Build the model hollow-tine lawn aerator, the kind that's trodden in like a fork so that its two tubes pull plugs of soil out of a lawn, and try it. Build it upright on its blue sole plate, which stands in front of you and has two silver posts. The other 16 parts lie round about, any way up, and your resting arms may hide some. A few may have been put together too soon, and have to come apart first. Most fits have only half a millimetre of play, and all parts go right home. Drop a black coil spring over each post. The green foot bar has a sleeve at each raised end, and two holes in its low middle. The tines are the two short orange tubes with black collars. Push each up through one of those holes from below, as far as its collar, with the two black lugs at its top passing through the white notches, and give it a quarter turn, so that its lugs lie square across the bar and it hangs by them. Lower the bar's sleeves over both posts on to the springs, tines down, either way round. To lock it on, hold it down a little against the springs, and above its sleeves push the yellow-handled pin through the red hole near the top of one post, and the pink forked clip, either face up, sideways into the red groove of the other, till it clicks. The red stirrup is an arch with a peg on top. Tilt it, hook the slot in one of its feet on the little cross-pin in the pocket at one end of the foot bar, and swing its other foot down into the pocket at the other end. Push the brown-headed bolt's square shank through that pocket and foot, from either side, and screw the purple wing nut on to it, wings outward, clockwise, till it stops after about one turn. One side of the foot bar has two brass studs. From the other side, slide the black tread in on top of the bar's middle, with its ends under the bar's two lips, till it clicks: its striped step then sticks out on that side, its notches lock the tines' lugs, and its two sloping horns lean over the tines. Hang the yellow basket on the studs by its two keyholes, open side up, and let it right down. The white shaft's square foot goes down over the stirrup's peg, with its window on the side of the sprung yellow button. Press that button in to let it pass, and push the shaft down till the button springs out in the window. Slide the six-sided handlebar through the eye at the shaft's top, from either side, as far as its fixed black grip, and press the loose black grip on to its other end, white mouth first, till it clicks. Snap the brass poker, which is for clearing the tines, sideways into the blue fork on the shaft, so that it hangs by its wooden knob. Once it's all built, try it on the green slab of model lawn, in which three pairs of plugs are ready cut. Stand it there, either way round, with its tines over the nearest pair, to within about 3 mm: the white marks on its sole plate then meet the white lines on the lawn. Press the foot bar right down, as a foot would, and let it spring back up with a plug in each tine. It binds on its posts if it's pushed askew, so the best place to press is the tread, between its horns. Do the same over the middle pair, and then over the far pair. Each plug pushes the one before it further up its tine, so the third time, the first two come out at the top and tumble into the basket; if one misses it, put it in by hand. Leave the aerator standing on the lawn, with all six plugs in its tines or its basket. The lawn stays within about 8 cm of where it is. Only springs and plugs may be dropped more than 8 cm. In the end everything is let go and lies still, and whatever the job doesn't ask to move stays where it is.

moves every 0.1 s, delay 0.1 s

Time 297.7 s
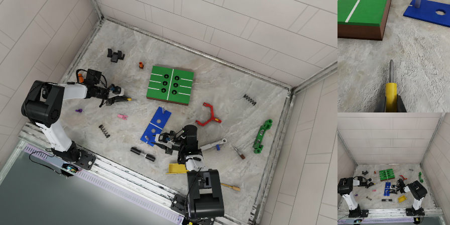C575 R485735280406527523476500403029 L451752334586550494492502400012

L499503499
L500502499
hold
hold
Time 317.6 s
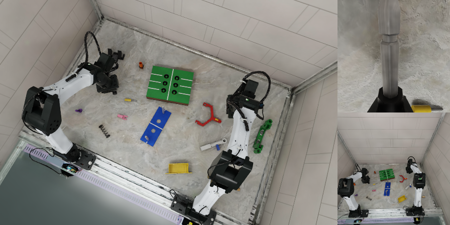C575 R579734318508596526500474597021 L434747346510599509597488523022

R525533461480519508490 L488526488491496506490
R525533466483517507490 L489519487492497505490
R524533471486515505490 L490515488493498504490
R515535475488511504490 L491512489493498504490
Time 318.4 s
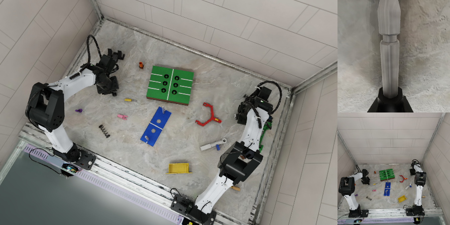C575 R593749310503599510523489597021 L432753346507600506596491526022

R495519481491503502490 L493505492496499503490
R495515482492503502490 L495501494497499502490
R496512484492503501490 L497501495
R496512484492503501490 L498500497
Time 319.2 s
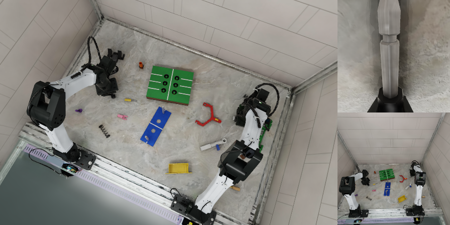C575 R592753307503600506525494597021 L431754344504600502596495528022

R498502495
R498501496
R499501496
R499501496
R499501496
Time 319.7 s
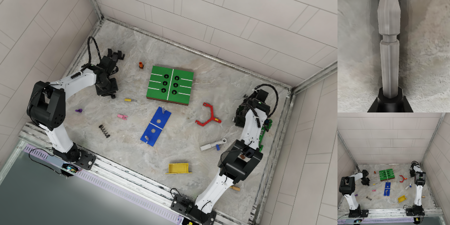C575 R592754307502600504525495597021 L431755344504600502596495528022

R499501497
R499501497
R499501497
R499501497
R499501497
R499501497
R499501497498500501519 L500500501500500500518
R499501497498500501519 L500500501500500500518
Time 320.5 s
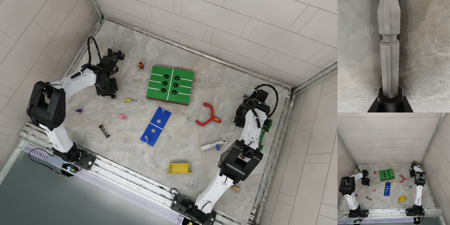C575 R592754306502600504526495597021 L431755344504600502596495528022

R499500498499500501517 L500500501500500500516
R501499505
R503498509504500499500
R503498509504500499500
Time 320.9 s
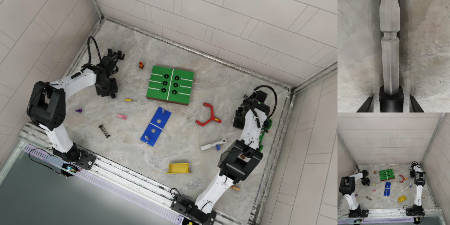C575 R591754304501600500526500597039 L430755344504600502596495528038

R503498509504500499500
R503498508504500499500
R503498508504500499500
R502499507503500500500
R502499506
R502498506
R501499505
R500499503
hold
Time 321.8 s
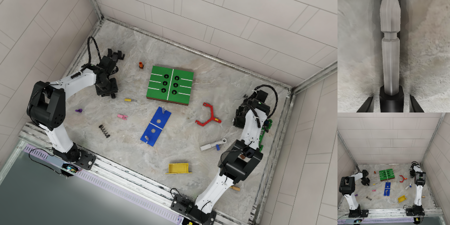C575 R592754305501600502526497597039 L430755344504600502596495528038

hold
hold
hold
hold
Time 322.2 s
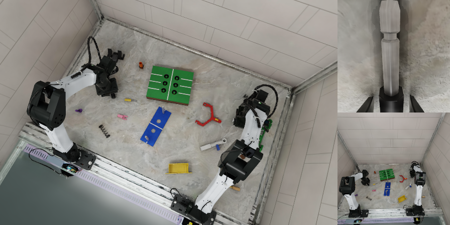C575 R592754306501600503526497597039 L430755344504600502596495528038

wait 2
R496490493497500501500 L497492493498500502500
R493480488495500503500 L494485487495500503500
R500467498499504499500 L495475490496500502500
R508459510505508494500 L498466495499500500500
R515463521510514490500 L501464502503500499500
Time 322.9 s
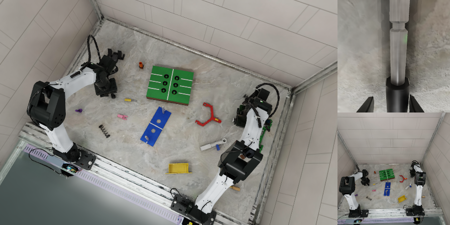C575 R592748307502600504528496596039 L429751342502600497596499528038

R519470525512518488500 L503465506506500497500
R524474531515522487500 L502474504505500498500
R528476537519524486500 L501483501503500498500
R528482543521523487500 L500488499
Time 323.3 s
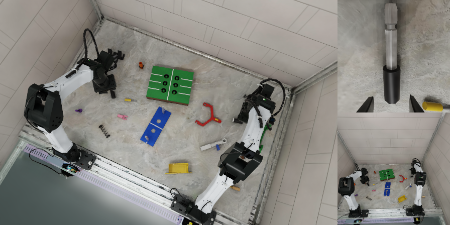C575 R597744312510599511542485590039 L430745344503600500596497528038

R525490544520522488500 L500489500
R522496543519520490500 L501489500
R519502540517518492500 L501489501503500499500
R514506530512513494500 L502490501503500499500
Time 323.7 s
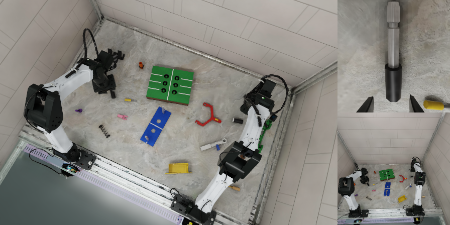C575 R604742324523594525556466575039 L430745344503600500596497529038

R511505523509510495500 L502493501
R508499515506506496500 L501497500
R505495511505504496500
R504493508504502496500
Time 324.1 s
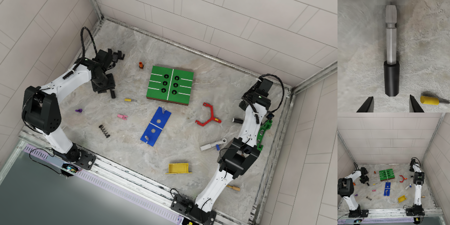C575 R606746329527592529562461567039 L430742344504600502596496529038

R503493506503501496500
R502494505502501497500
R501495504501501497500
R501495503
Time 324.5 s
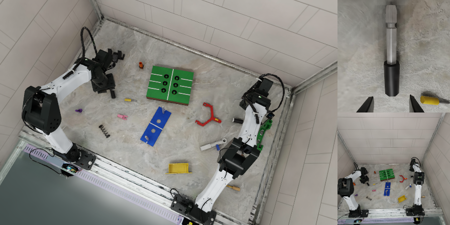C575 R607745330528591531563458566039 L430742344504600502596496529038

R501495502
R501496502
R501496501
R501497500
